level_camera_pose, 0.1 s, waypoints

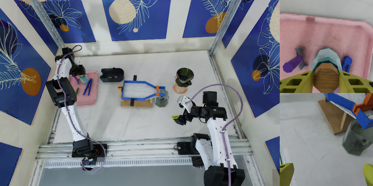R 159 768 348, -74 57 36, 44 0 90, 85. L -465 841 680, -4 94 34, 98 -2 17, 28. Camera 935, -4 86 52, 100 5 0
R540692337426557536544500590085 L384710420496594534598498517028

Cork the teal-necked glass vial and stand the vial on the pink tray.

R540692337426557536544500590086 L382710420493594534598500519016
